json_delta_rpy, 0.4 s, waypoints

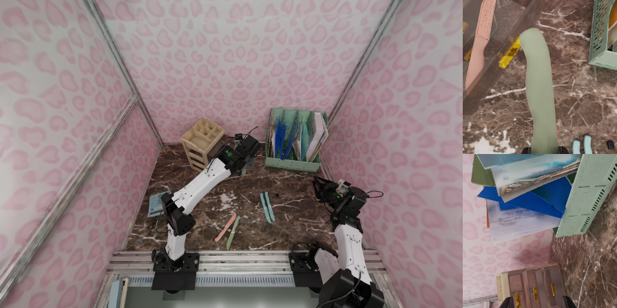R 297 -345 213, 93 26 -26, -25 -7 -97, 33. L 369 3 287, 63 -9 -77, 0 -99 12, 20. Camera -93 40 898, 63 2 -77, 0 -100 -2

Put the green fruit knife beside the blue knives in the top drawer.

{"right": {"position": {"x": -0.1, "y": 0.2, "z": 0.0}}, "left": {"position": {"x": 44.1, "y": 34.8, "z": 1.6}, "rotation": {"roll": 2.4, "pitch": 3.1, "yaw": -4.1}, "grip": 0.00}}
